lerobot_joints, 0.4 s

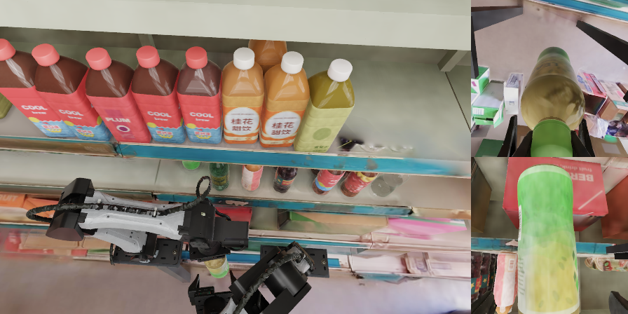R joints 132 115 67 -78 41 -44, -65 9 384, 79 11 -61, -17 99 -3, 91. L joints -89 74 56 -69 6 -102, -13 18 442, -9 -5 -99, 23 -97 3, 28. Camera -146 -45 1236, 49 2 -87, 6 -100 1
{"right_j1.pos": 132.0, "right_j2.pos": 114.8, "right_j3.pos": 66.6, "right_j4.pos": -77.8, "right_j5.pos": 41.4, "right_j6.pos": -44.3, "right_grip.pos": 98, "left_j1.pos": -89.0, "left_j2.pos": 74.3, "left_j3.pos": 56.2, "left_j4.pos": -69.1, "left_j5.pos": 5.5, "left_j6.pos": -102.4, "left_grip.pos": 30}

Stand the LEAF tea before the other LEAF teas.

{"right_j1.pos": 131.9, "right_j2.pos": 114.9, "right_j3.pos": 66.6, "right_j4.pos": -79.2, "right_j5.pos": 41.5, "right_j6.pos": -44.3, "right_grip.pos": 97, "left_j1.pos": -89.0, "left_j2.pos": 74.3, "left_j3.pos": 56.2, "left_j4.pos": -69.1, "left_j5.pos": 6.0, "left_j6.pos": -102.4, "left_grip.pos": 0}
